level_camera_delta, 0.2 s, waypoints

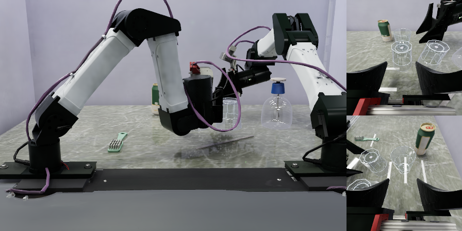R 145 227 1205, -96 28 -3, -3 1 100, 86. L 67 237 1044, -3 -4 100, 100 0 3, 86. Camera 303, 0 23 97, 100 0 0

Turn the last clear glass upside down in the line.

R497499501502500499501 L500500500500500500501
